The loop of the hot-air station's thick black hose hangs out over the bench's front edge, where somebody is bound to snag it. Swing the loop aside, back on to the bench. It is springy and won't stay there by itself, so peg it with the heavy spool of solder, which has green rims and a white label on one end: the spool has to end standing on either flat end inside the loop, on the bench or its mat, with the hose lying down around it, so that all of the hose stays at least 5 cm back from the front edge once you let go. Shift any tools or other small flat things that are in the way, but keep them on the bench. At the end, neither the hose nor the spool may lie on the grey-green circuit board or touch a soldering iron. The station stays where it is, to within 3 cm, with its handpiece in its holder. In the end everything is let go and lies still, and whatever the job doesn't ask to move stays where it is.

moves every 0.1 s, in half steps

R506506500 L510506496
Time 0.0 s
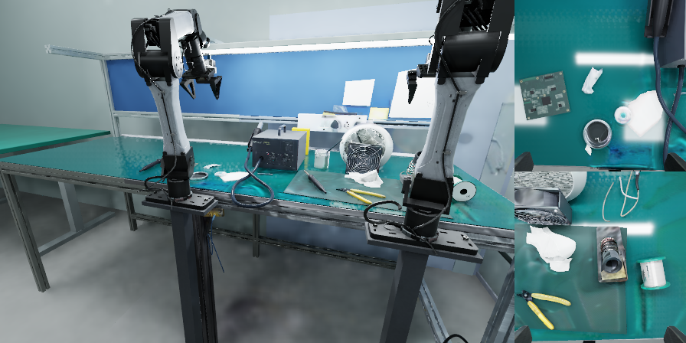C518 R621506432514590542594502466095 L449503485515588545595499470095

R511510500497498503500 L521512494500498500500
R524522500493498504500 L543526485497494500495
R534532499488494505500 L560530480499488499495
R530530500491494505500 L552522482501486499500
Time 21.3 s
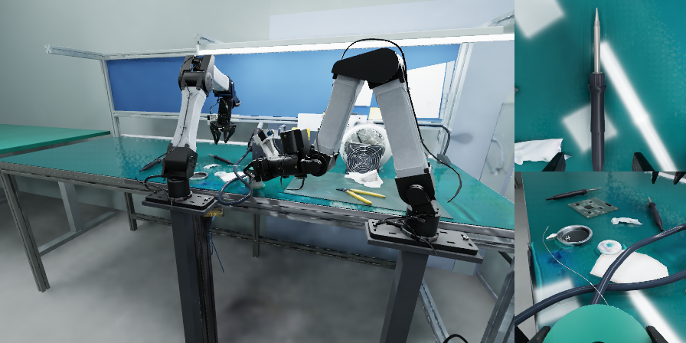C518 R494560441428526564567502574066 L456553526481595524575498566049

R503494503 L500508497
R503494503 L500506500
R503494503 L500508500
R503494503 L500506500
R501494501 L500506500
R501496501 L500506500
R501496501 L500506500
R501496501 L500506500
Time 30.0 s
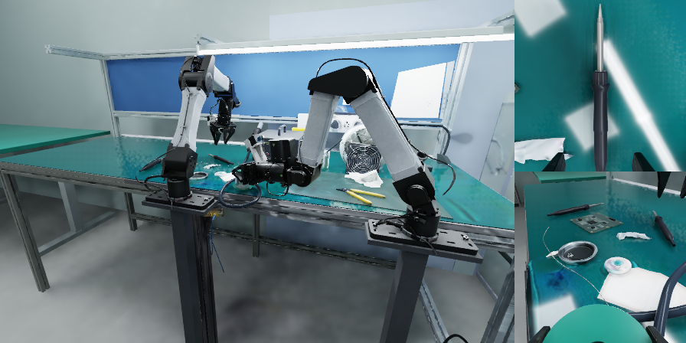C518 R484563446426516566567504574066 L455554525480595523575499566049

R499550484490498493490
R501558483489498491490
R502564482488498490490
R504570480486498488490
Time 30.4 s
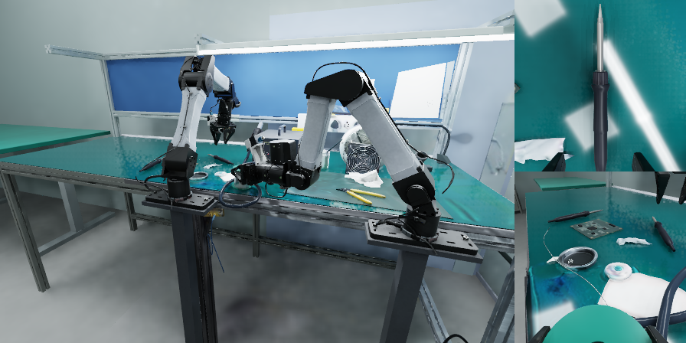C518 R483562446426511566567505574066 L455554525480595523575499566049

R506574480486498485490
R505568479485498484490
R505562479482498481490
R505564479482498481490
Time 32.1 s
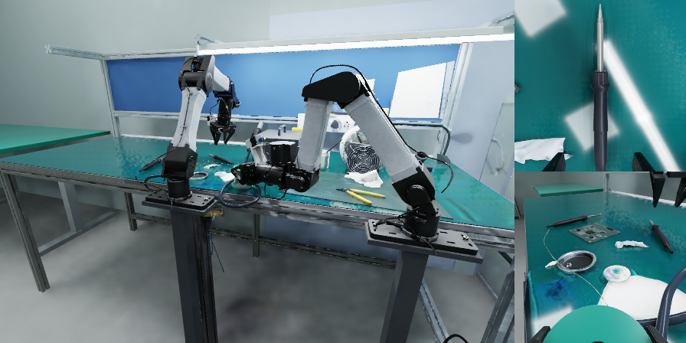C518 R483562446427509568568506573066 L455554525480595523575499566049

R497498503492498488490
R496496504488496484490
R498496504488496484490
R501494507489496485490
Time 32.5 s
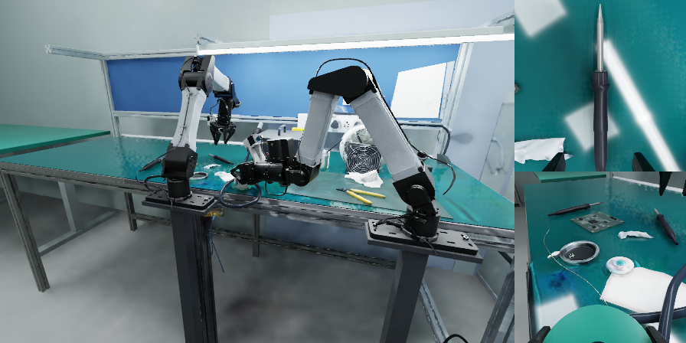C518 R483563445426518565567506574066 L455554525480595523575499566049

R505492509495498491490
R508490512
R509488513
R508488514
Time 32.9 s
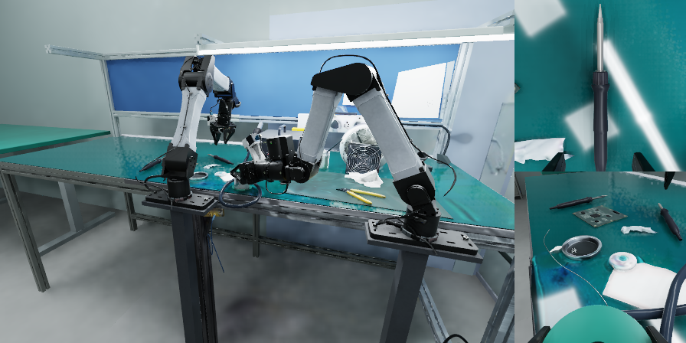C518 R483563445426521564566505575066 L455554525480595523575499566049

R507488513
R505488512
R507488510
R507488510
R505488512
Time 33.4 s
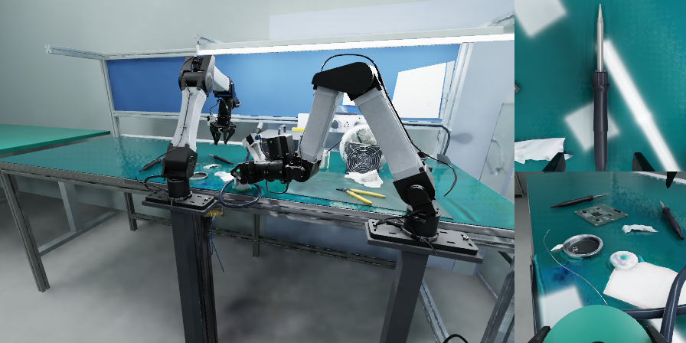C518 R483563445426522563565506575066 L455554525480595523575499566049

R505488512
R505488512
R504488510
R504488510
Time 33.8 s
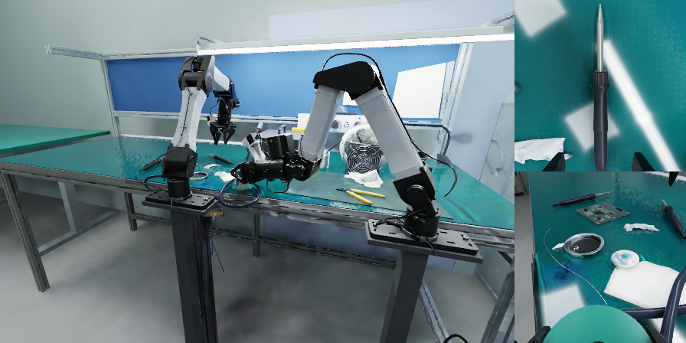C518 R483563444425523562565506576066 L455554525480595523575499566049

R502490509504504502490
R502490509504504502490
R502490509504504502490
R502490509
R502490509
R502490509
R502490509
R502490509
R502490509
R501490507
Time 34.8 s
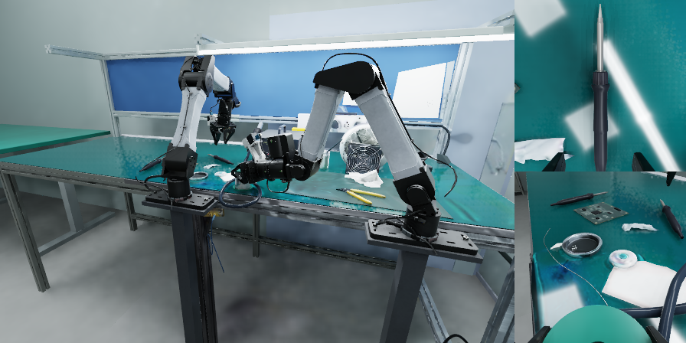C518 R483563445426523563565505575066 L455554525480595523575499566049

R500490506
R499490501
R496490498
R493490495
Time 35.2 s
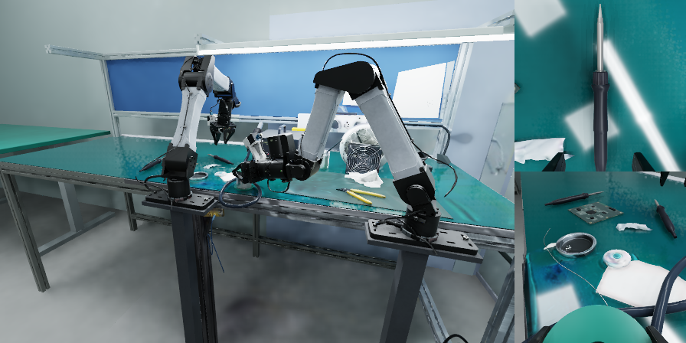C518 R484563446427523565567504574066 L455554525480595523575499566049

R493490495
R493490495
R494490500
R496490504
R498490515
R499490525
R499490534
R499490537501494504490
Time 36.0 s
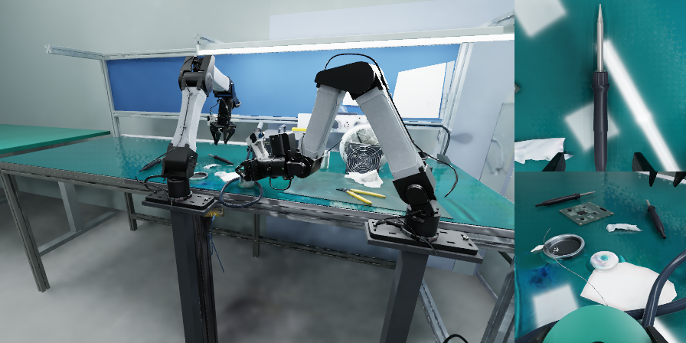C518 R486563451429524566569505573066 L455554525480595523575499566049

R501490534501492504490
R509492530501492504490
R523492522503492503490
R539490519503494503490
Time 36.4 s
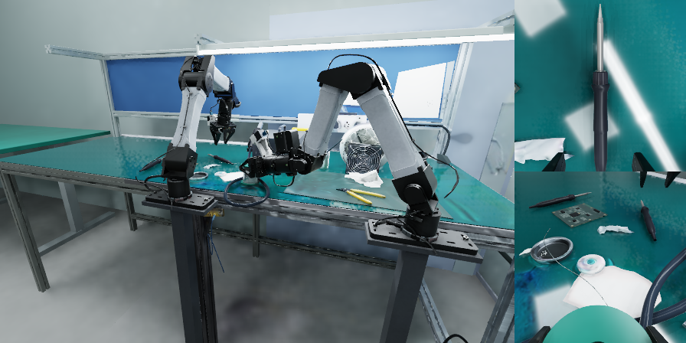C518 R490563456428524565568506573066 L455554525480595523575499566049

R560486512506496503490
R579478509507498502490
R589472508507498502490
R587470506508498503490
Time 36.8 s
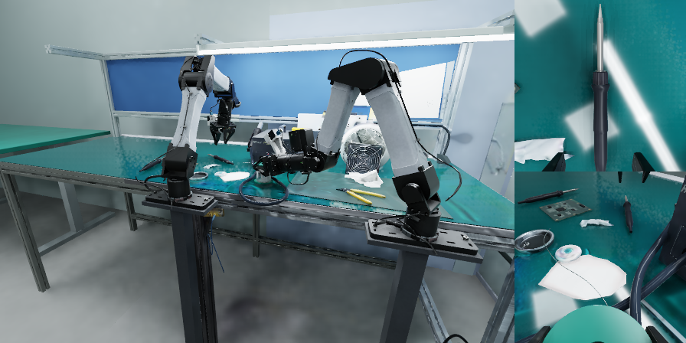C518 R503562459429526566569506572066 L455554525480595523575499566049

R559472500508496503490
R557476497508494503490
R558476495508492503490
R555476495510494505490
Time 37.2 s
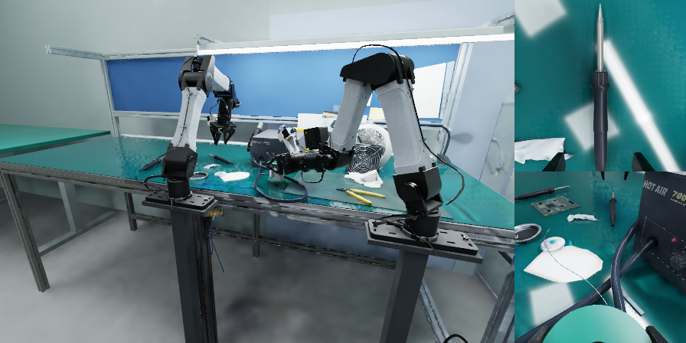C518 R514561460430527566569506572066 L455554525480595523575499566049

R564474501510496505490
R568472503513496505490
R558472498513494505490
R562472500513496505490
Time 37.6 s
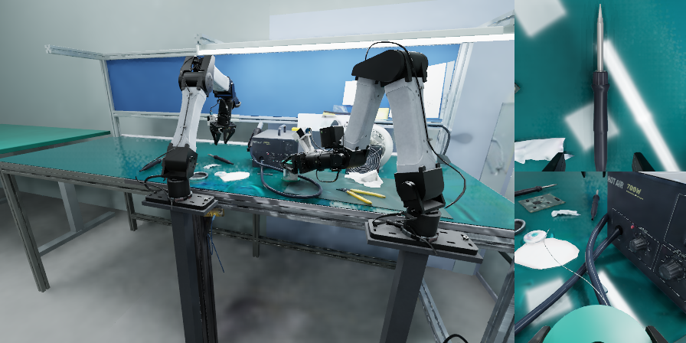C518 R527561462431527568571506570066 L455554525480595523575499566049

R564472498513494505490
R550472495513492505490
R551472496514492503490
R546476493513492502490
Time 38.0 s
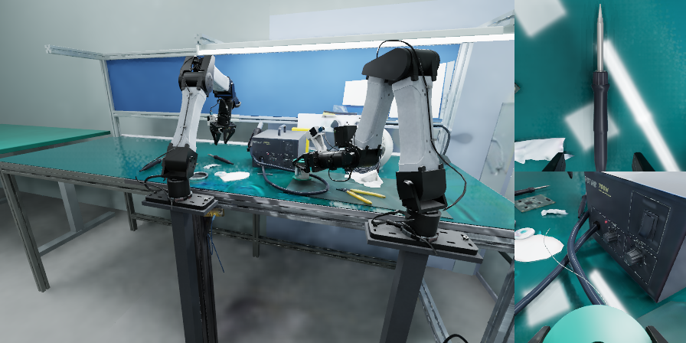C518 R537560463432526568572506569066 L455554525480595523575499566049

R546480493511492503490
R531482493511494503490
R522484491510492502490
R515484489510490502490
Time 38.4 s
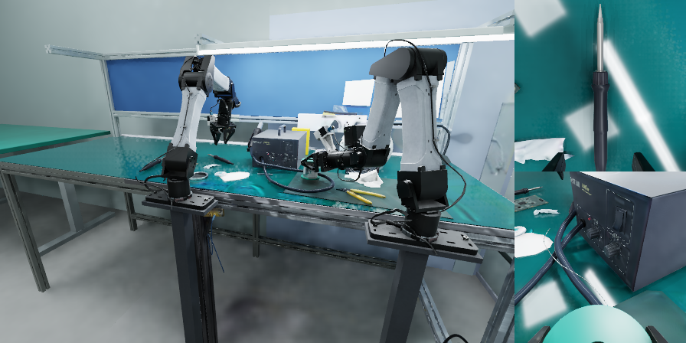C518 R544560464433525569573506568066 L455554525480595523575499566049

R517484489510492502490
R517486492508494500490
R516488491507494502490
R510488491507494502490
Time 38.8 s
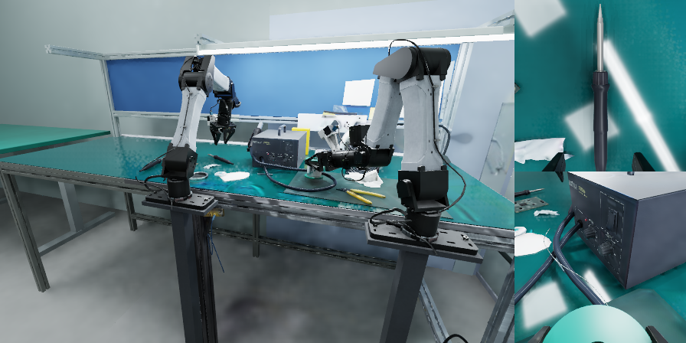C518 R547559464432524569572505569066 L455554525480595523575499566049

R510490491507494502490
R510492491506494500490
R510490491506494500490
R506490492506494500490
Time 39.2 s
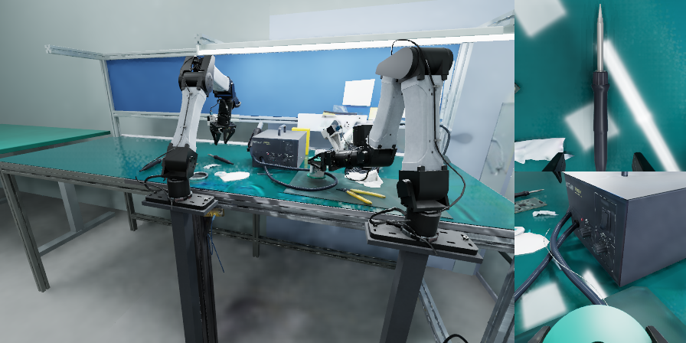C518 R550558465432523569572505569066 L455554525480595523575499566049

R502494490506494500490
R496498490503494500490
R496498490503494500490
R495498488503494500490
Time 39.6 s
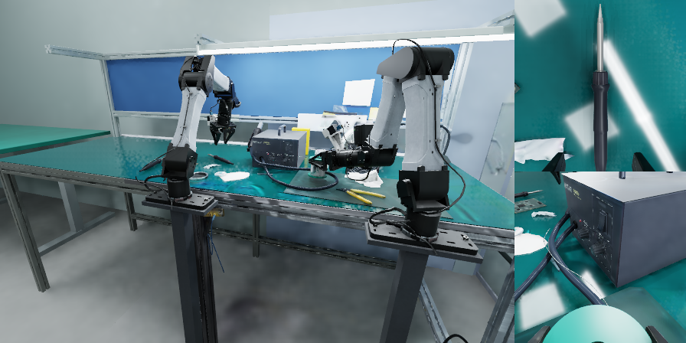C518 R551558465432523569572504569066 L455554525480595523575499566049

R496498490
R496498490
R495496491
R493494495
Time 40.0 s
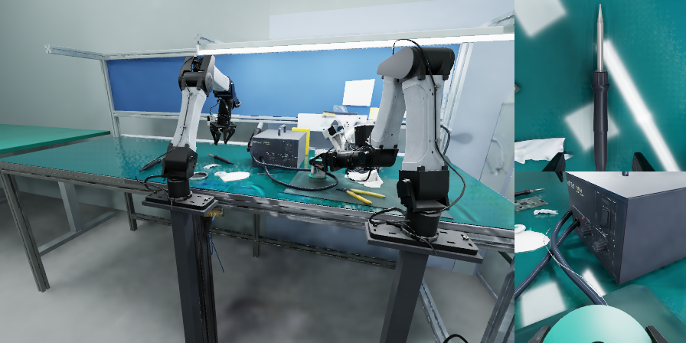C518 R551559464431523568571504570066 L455554525480595523575499566049

R494492497
R496492498
R497494500
R497494500
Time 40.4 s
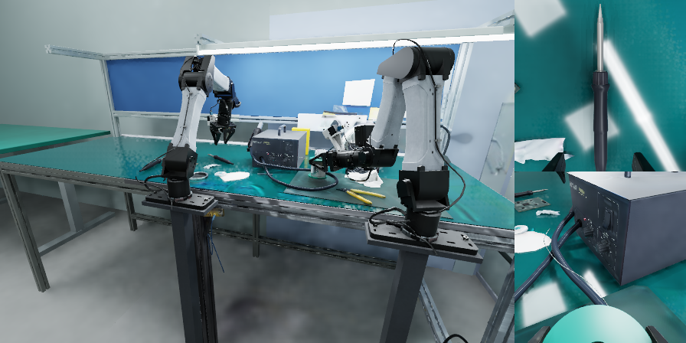C518 R550558463430523568570504571066 L455554525480595523575499566049

R497496500
R499496501
hold
R499506501
R499516501
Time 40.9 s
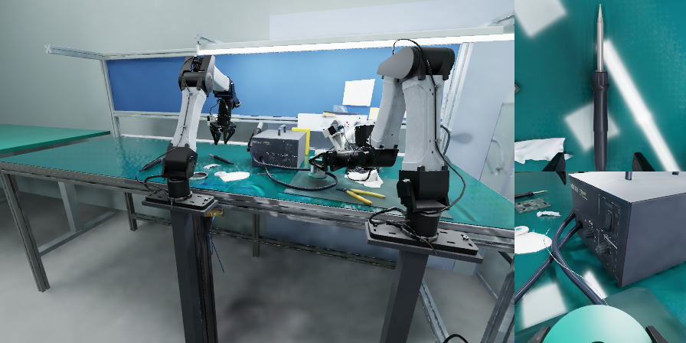C518 R550558463430522568570503571066 L455554525480595523575499566049

R499524501
R500536500
R499544499
R500544497494502500490
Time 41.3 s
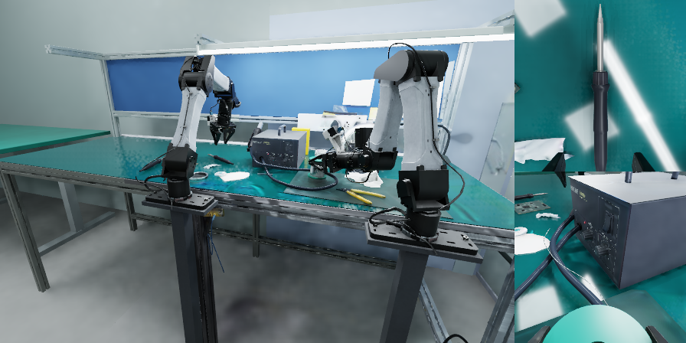C518 R550559464430519569570501571066 L455554525480595523575499566049

R500538497494502500490
R500534497492502500490
R500532497492502500490
R500532497489502500490
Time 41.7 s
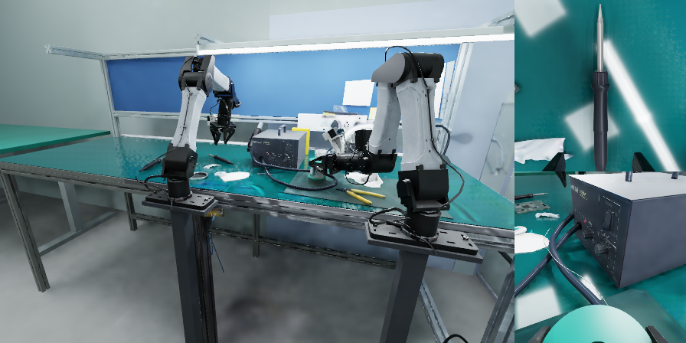C518 R550560464430518569570501571066 L455554525480595523575499566049

R500530497489502500529
R500530497489502500529
R500530497489502500525
R500550492479502498500
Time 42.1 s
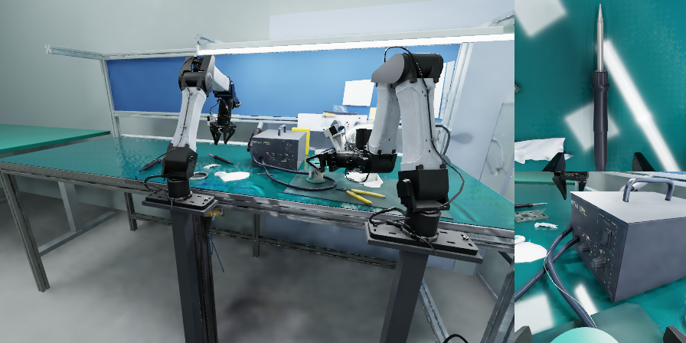C518 R550556465430512570570496571094 L455554525480595523575499566049

R502560490473500497500
R502552490476500498500
R502534490479500498500
R502516490482500498500
